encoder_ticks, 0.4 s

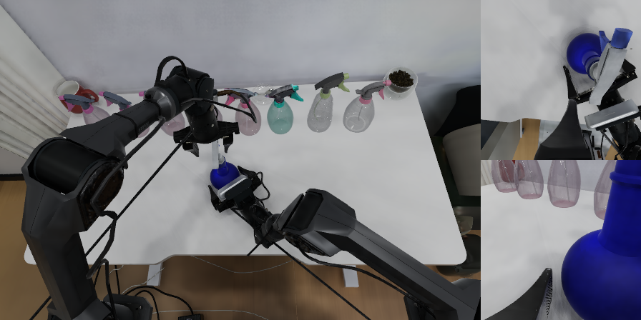R joints 55 167 -87 24 -62 -6, 374 121 31, 79 56 -27, 58 -82 -1, 98. L joints -24 120 -91 2 65 -34, 373 131 215, -2 1 -100, 12 -99 -1, 61. Camera 2 -1 850, 47 9 -88, 0 -100 -10
2675,3952,1055,2319,1343,1985,98,1775,3418,1016,2066,2789,1661,61

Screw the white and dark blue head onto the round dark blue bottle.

2673,3945,1051,2321,1358,1975,97,1773,3410,1023,2063,2771,1660,62
